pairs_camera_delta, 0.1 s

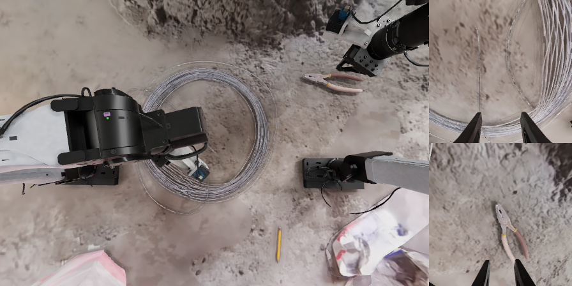R 336 -208 418, -1 -11 99, 53 -84 -9, 29. L -97 1 436, 8 5 99, -69 73 2, 45. Camera 559, -2 -8 -100

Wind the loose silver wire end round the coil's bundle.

R: position x=+0 y=+0 z=+0 grip=+1 | L: position x=-28 y=-14 z=-14 rotation rx=+2.7 ry=+3.8 rz=+0.6 grip=-1
